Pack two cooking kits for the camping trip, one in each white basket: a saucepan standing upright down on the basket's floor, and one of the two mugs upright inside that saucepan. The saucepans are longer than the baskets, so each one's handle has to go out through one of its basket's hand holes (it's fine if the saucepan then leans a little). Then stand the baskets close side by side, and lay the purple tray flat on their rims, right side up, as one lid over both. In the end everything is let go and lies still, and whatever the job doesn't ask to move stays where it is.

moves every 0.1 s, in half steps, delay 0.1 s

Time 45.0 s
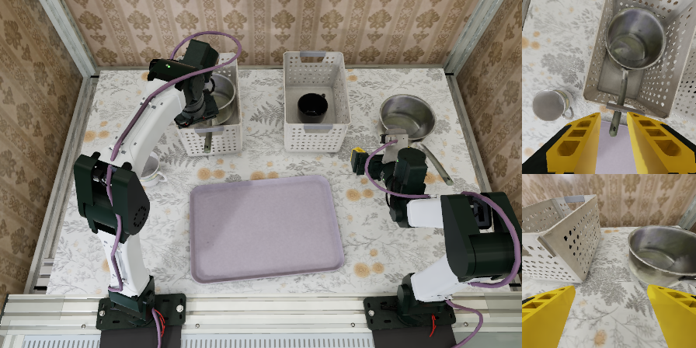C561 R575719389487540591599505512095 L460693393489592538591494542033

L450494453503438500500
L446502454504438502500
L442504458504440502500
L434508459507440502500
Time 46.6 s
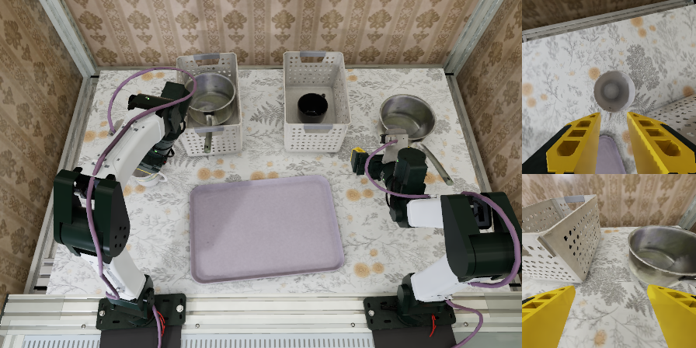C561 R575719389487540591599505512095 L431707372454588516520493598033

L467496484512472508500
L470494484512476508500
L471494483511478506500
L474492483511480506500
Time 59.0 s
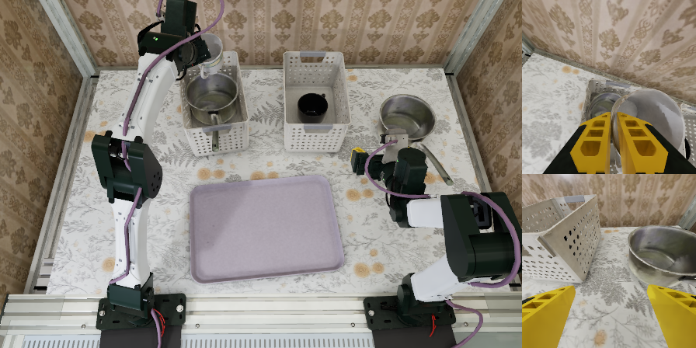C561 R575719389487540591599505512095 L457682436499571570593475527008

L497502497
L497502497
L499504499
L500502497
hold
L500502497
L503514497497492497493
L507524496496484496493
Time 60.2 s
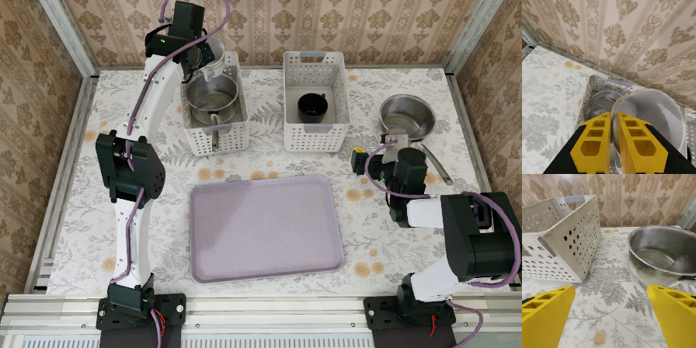C561 R575719389487540591599505512095 L460687435493573568590474536008

L496604498476488500493
L492604494473492503493
L492602491473494503493
L492592491474494504493
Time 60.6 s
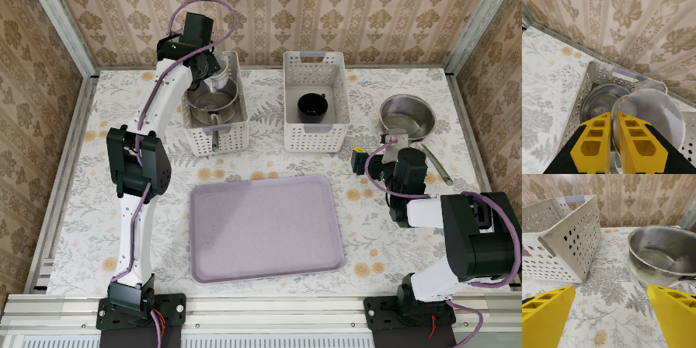C561 R575719389487540591599505512095 L460700436491579561589479541008

L494586490476496503493
L495572491480496502493
L495550494484496500493
L499544496487496501493
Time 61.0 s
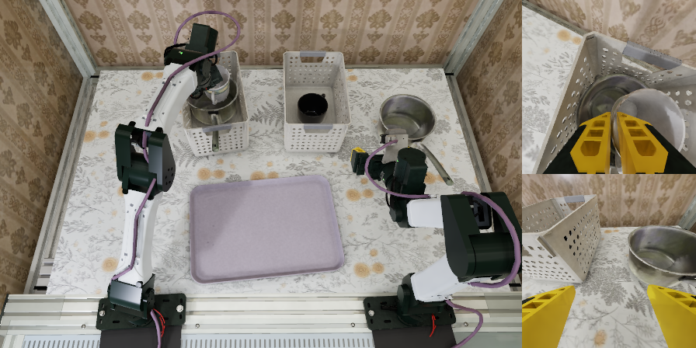C561 R575719389487540591599505512095 L460711436489583554589484543008

L499540496487496501493
L499538496487496501493
L496534496487496501493
L496532496487496501493
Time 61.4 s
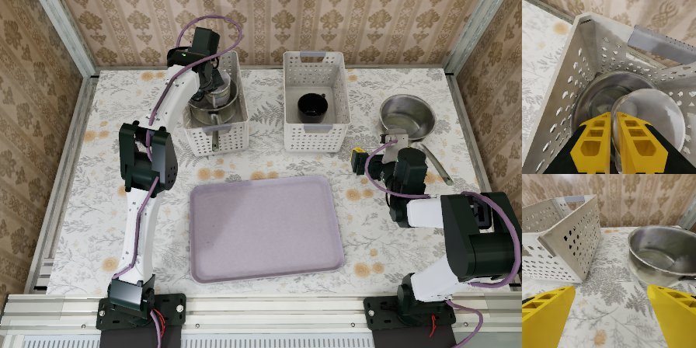C561 R575719389487540591599505512095 L460715436489585552589485543008

L495532494486496502493
L496528493487496501493
L495528488486496502493
L494528487484496500493
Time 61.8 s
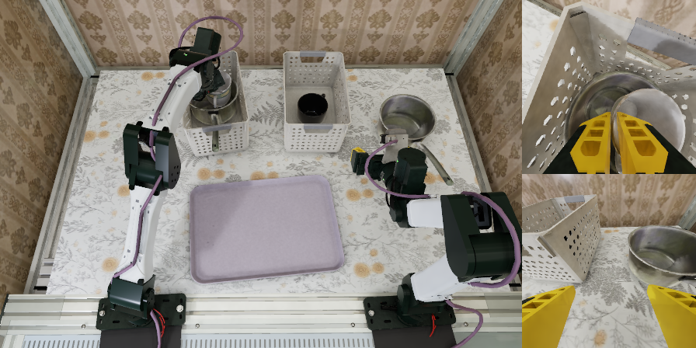C561 R575719389487540591599505512095 L460717437488586550589487543008

L495524488487496501493
L495522486487496501493
L495522483487496501493
L495520486489496499493
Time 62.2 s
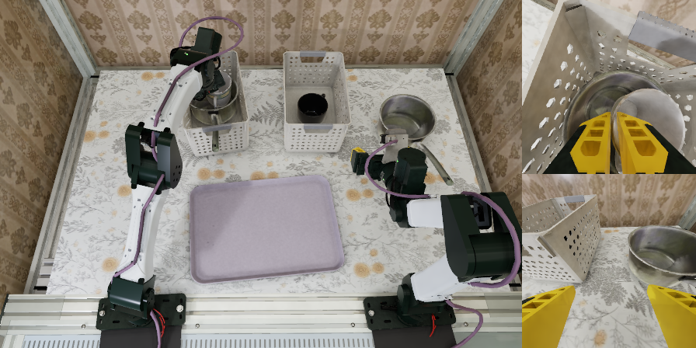C561 R575719389487540591599505512095 L460717437488586549589488544008

L494520487490496501493
L497518487490498501493
L498514489493498501493
L498506494
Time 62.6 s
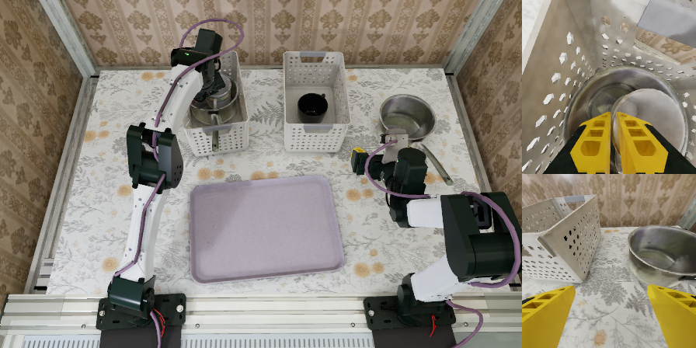C561 R575719389487540591599505512095 L460719436487588546589489545008

L499504496
L499504496
L499504496
L499504496
L499504496
L499502496
L497504497
L499504496
L499504496
L500502497
L497504497
L497502497
L500502497
L500504497
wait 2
R483478499500490500460 L500502500500500500514
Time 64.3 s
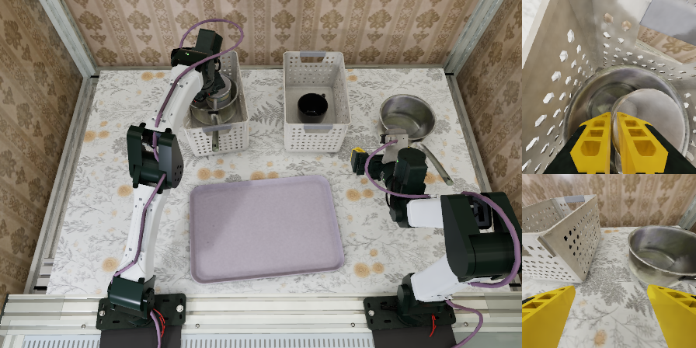C561 R575719389487540591599505512095 L460719436487588546588489546008

R467458499500480500460 L500502500500500500509
R453432496500470500460 L500502500500500500507
R442412498501464499476
R440416492500460497486
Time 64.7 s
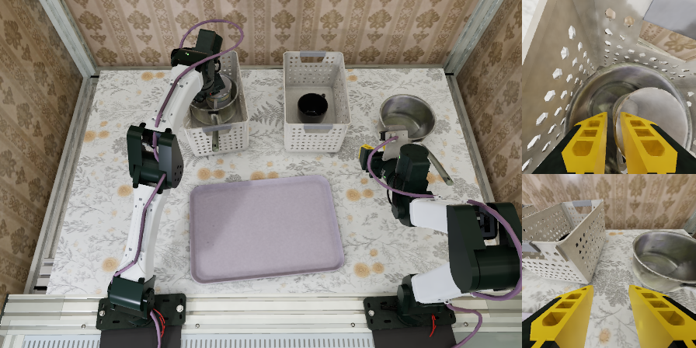C561 R572710389479538590598506520034 L460719436487588545588490546017

R433420490493454493500 L500478503504500499500
R431420492488450487500 L500456503509500498500
R431426510484450479500 L500422503516500497500
R436440522485452474500 L501390501523500493500
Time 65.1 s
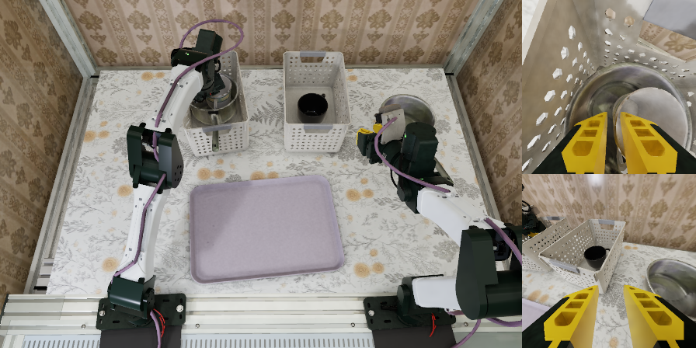C561 R563694391464539585592501539032 L460719436487588545588490546017

R446474529481458469500 L501360501530500492500
R454512533476462467500 L501340504537500491500
R465528523476468470500 L504350510539502490500
R463522528479468470500 L505364512539502490500
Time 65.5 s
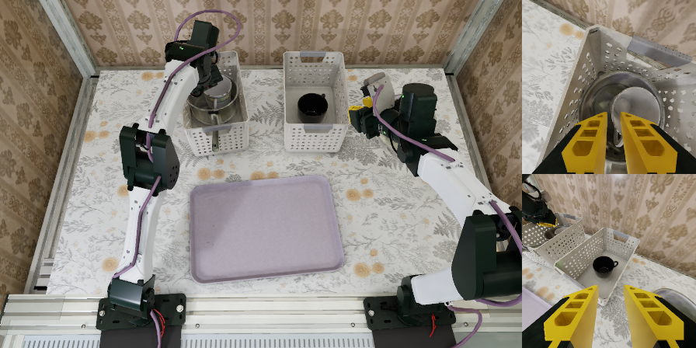C561 R557688400456548576584491554032 L459705434489584553588484545017

R460510536483464469500 L503374513537502491500
R454506541485460468500 L506402513530502492500
R454512538484458466500 L505418514526502493500
R454522527482456465500 L505436512520502496500
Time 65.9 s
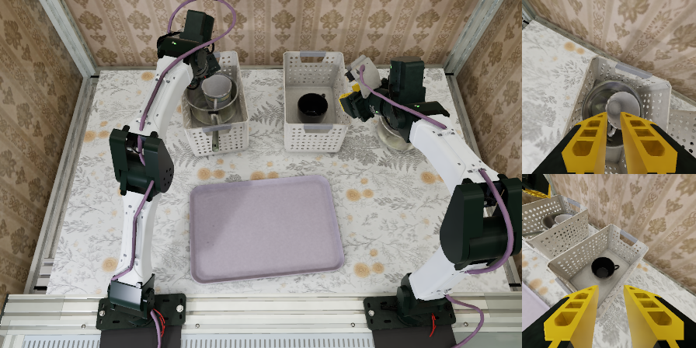C561 R551686410454558567572481566032 L460696435491580560588478543017

R453528523481456466500 L504444510517502495500
R455536513481454469500 L504444510517502495500
R456540507481454469500 L504444510517502495500
R456546499479452470500 L504446507517502495500
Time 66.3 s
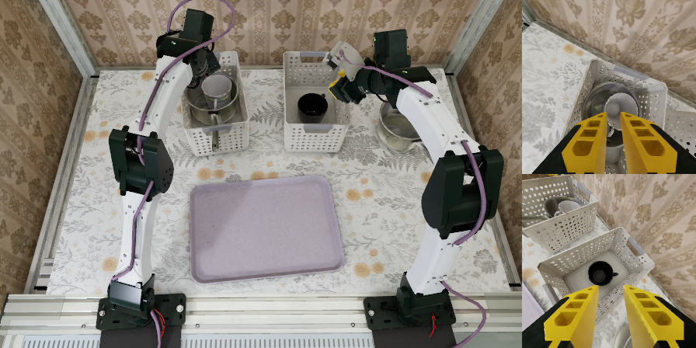C561 R545687418452568556555473579032 L460695436491579561588477543017

R458548492479452473500 L502454506513500497500
R468544483480462480500 L503472503509500498500
R475546474480466483500 L503496503
R478542472480468486500 L503506503
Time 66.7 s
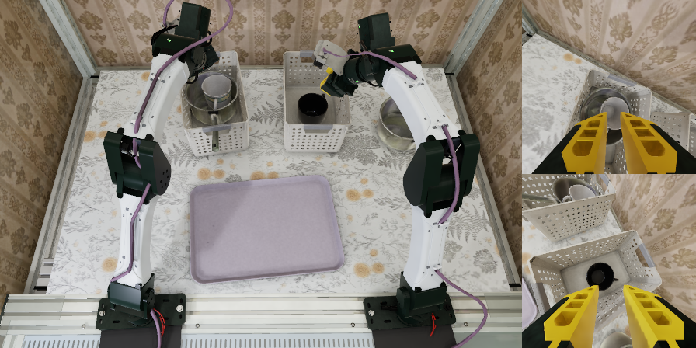C561 R540690420452575545537470588032 L460688436492574566587473541017

R474538477482468489500 L501508501
R476538476484472491500 L501508501
R476538470482474492500 L501508501
R478536472483476493500 L501508501
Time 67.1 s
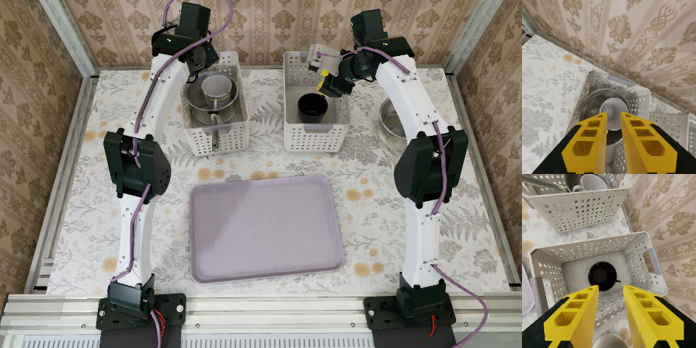C561 R538693421453579538525470592032 L460688436492574566587472541017

R477534475483476493500 L500508500
R479536473485476495500 L500508500
R483534472483482496500 L499508501
R488530471483486499500 L499508501
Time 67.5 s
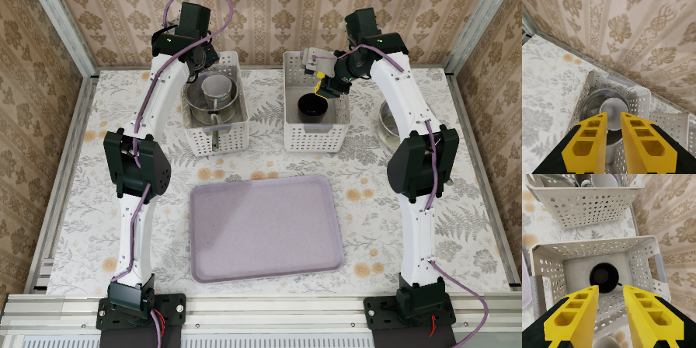C561 R536695420453581534516470594032 L460688436492574566587472541017

R489522475484490500500 L500508500
R489518478486492502500 L501508501
R490520480487494503500 L500508500
R490522480487494503500 L500506500
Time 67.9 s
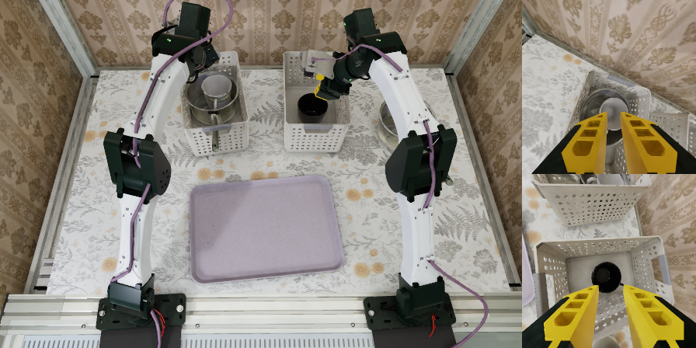C561 R536695420453582532514471595032 L460688436492574566587472541017

R490522482489494502500 L499506501
R492520485490496501500 L500506500
R496516490493498501500 L500506500
R499504496 L501506501
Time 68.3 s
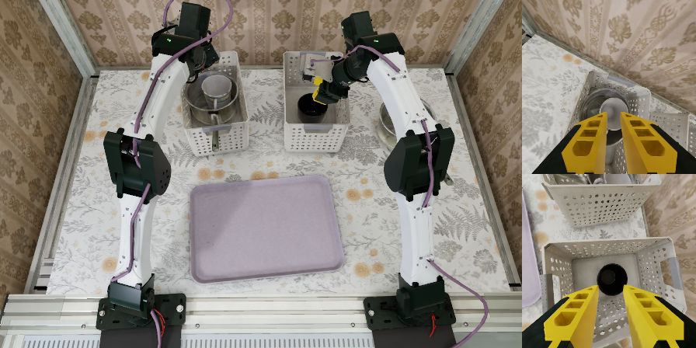C561 R535698417451583526512476596032 L460688436492574566587472541017

L500506500
L500506500
L500506500
L499506501
L500506500
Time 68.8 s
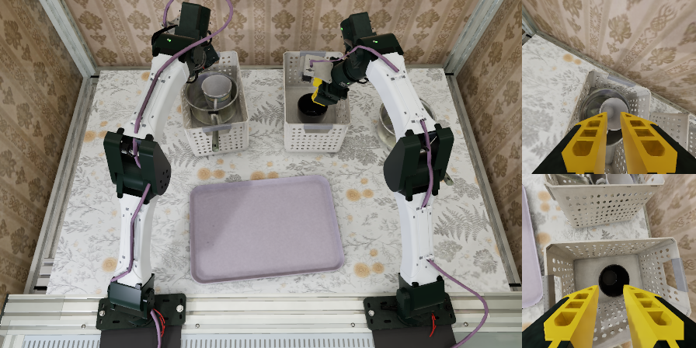C561 R534698417451583526512477597032 L460688436492574566587472541017

R503498500 L500506500
R501496501 L500506500
R501492501 L499506501
R501488504 L500506500
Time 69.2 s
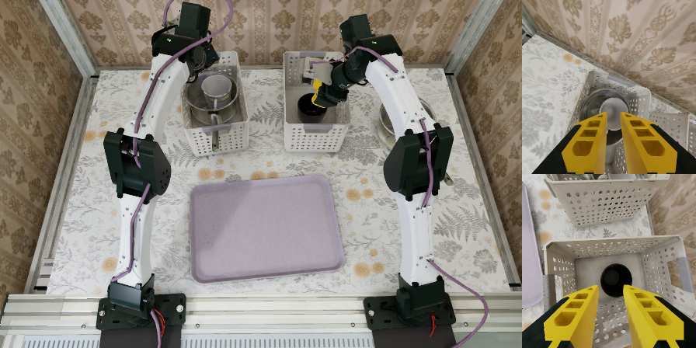C561 R535699417451584525512478597032 L460688436492574566587473541017

R501488504 L501504501
R501488504
R500488503
R500488503
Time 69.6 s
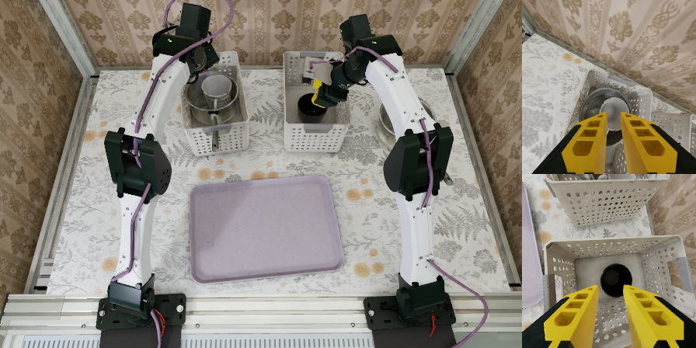C561 R534699417451584525512478597032 L460690437492575566587473541017

R500488503 L499492499
R500490503 L499492499
R499490501 L499492499
R500510500496500498500 L501492499
R500532500492500497500 L501492499
R501562499482500495500 L499492499
R500592497475500493500 L497492500
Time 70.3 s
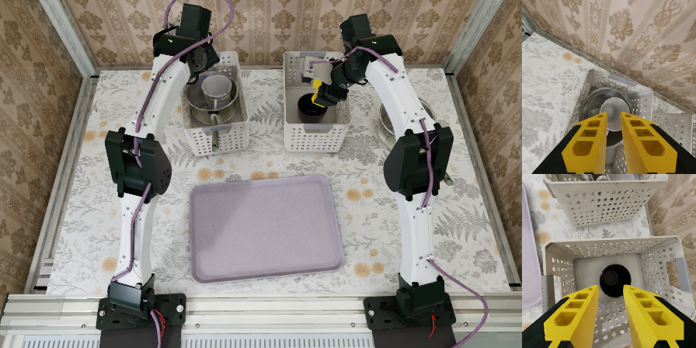C561 R534699417451583525512478597032 L460690437492575566587473541017

R501594499475500493500 L499492499
R503608492471500491500 L501494499
R502598490472500493500 L501494499
R502582490476500494500 L499494499
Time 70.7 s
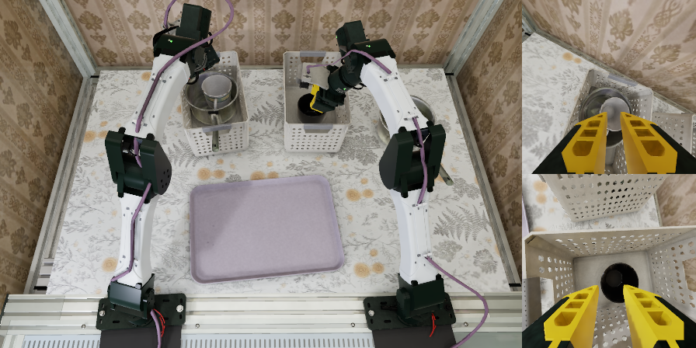C561 R534708418452586519511484598032 L460690437492575566587473541017

R502578490479500495500 L499494499
R502574490479500495500 L499494499
R502574490479500495500 L500494500
R502572490482500495500 L499494499
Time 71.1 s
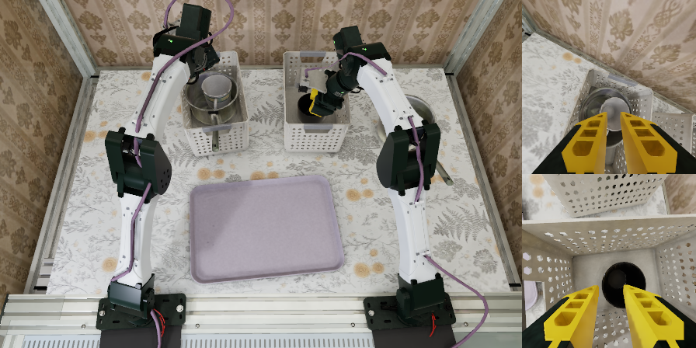C561 R534713418453587517511487599032 L460690437492575566587473541017

R502566487482500495500 L500494500
R504562486482500495500 L500494500
R502568485482500495500 L501494499
R502574485481500493500
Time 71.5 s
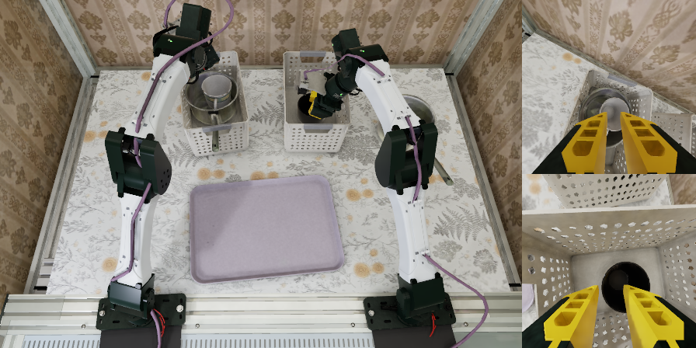C561 R534715418453587516511488599032 L460689437492575566587473541017

R502578485479500495500
R504578486481500493500
R504572486482500495500
R504564486483500496500
